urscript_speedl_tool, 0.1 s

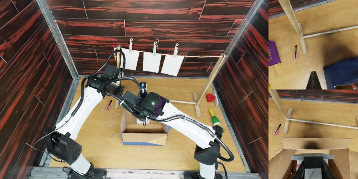R 46 600 382, 7 74 67, 100 -6 -3, 30. L -91 624 486, 17 83 53, 95 0 -31, 0. Camera 893, 0 78 63, 100 0 0

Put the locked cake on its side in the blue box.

speedl(in_tool([-0.016, -0.004, 0.003, 0.02, 0.01, 0.02]), a=5) # right
rq_move(255) # right
speedl(in_tool([0.000, 0.000, 0.000, 0.00, 0.00, 0.00]), a=5) # left
rq_move(254) # left
